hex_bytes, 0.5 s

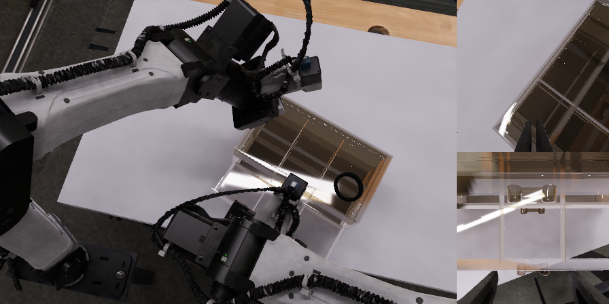R 61 640 89, 24 90 36, 83 -1 -55, 77. L 83 591 288, 62 78 7, 10 1 -100, 5. Camera 709, 0 94 34, 100 0 0

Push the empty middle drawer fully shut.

8D480487F7FB9C68072B480080080080B807809EF2
